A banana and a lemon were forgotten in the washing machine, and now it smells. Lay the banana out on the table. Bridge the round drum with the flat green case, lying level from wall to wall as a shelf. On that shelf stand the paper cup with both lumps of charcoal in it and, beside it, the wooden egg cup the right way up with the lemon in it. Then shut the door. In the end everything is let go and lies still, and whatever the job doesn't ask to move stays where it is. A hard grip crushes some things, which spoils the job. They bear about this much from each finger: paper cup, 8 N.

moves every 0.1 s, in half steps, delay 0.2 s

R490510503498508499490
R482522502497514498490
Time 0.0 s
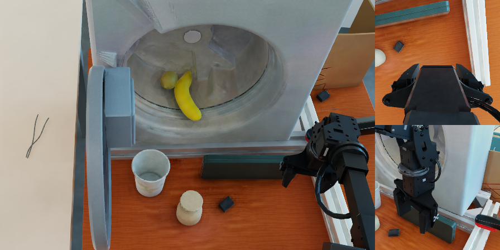C554 R564676347497600499401497514056

R472530505497518498494
R463536503494522498500
R457542501495526497500
R455544505495528497500
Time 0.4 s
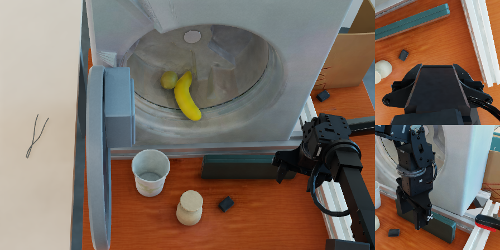C554 R560679349497600501405496530047

R454546502495526497500
R456546500495526497500
R455544497496528495500
R458544497496526495500
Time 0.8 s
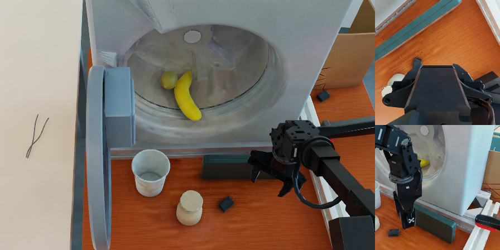C554 R550687352496600501415496553046

R473530496495510497500
R481526496496508495500
R477526501500514497500
R477526498500510497500
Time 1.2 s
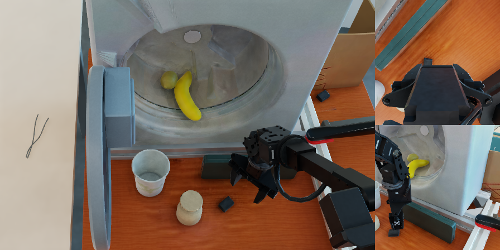C554 R543694353497600500426498568046

R486518500500506497500
R490516500500502497500
R493516500
R493516500498500499500
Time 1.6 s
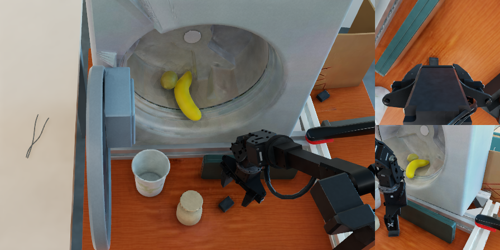C554 R539698353498600500434498575046

R493516500500502497500
R493514500
R493514500500500497500
R494510501
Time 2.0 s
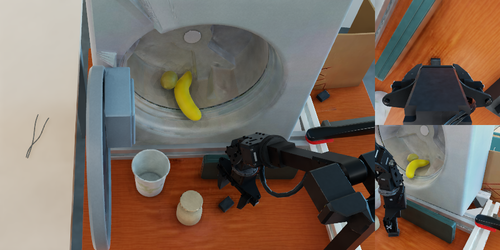C554 R537701354498600500436499577046

R496506499
hold
hold
hold
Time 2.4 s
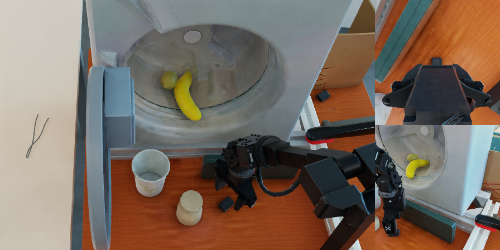C554 R536702354498600500438499578046

R500518493
R499532487497496498500
R502534487495496497500
R503530490
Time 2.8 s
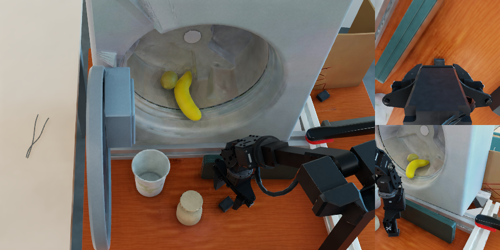C554 R536704354498600501437498577046

R503528492
R503528492
R504518491497498498462
R503508492498500499462
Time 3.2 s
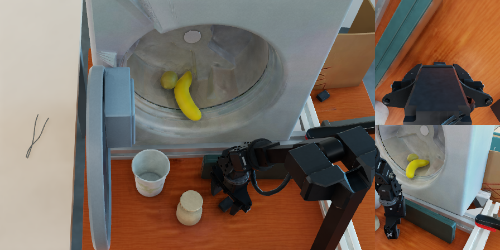C554 R535709354499600501436499577046

R502502494498500499476
R503502495498498499492
R503502492498498499492
R502502494498498499492
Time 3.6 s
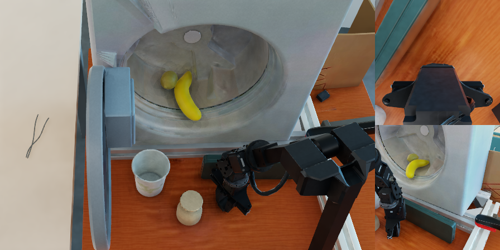C554 R536710354499600501436499577018

R500482500500498500490
R495462507503498502490
R497456505
R495454507
R498472503
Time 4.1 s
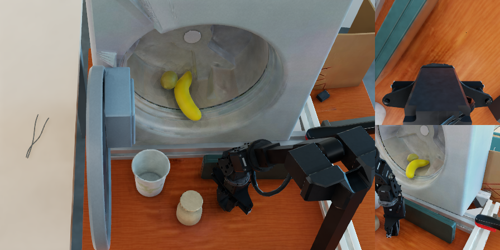C554 R536708353500600500436500577018

R497484505
R497492505
R498494503
R497494505
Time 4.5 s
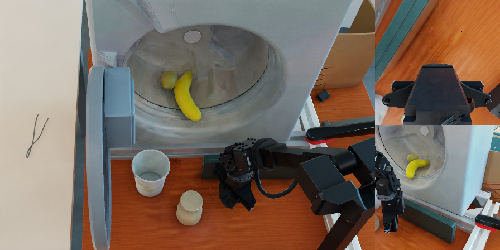C554 R536704353500600500436500577018

R497494505
R498496503
hold
hold
hold
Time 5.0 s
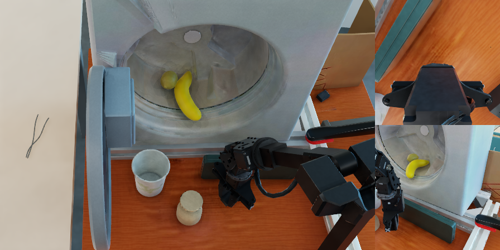C554 R536703353500600500435500576018

hold
R485478504498506503490
R471456509498514506490
R448444524499518509490
R432444533493522510490
R426456531493520510490
R430472522496516509490
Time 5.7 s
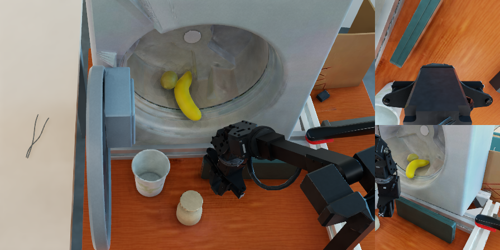C554 R529694356495600498443499582018

R433482514493514507490
R456490510495510504490
R453496511495510504490
R440498511494516505490
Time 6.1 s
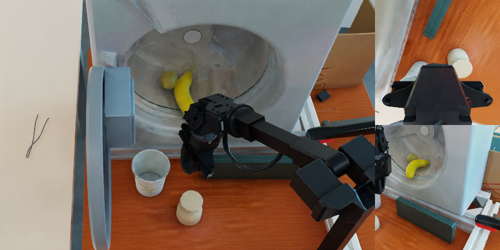C554 R515687361488599496452497588018

R433498511493514507490
R444518506494510505490
R454536509495510504490
R472532505497506500490
